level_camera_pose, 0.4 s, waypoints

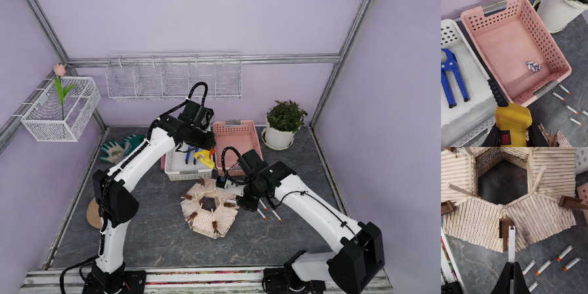R 64 717 353, -34 93 14, 28 -4 96, 6. L -42 653 569, 42 80 44, 87 -20 -45, 29. Camera 874, 0 77 64, 100 0 0
R516679338466593514528496596006 L490663392542580544587480455029

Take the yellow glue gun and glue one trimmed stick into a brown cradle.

R515680337465593510525499597000 L490664392542580543587479455000
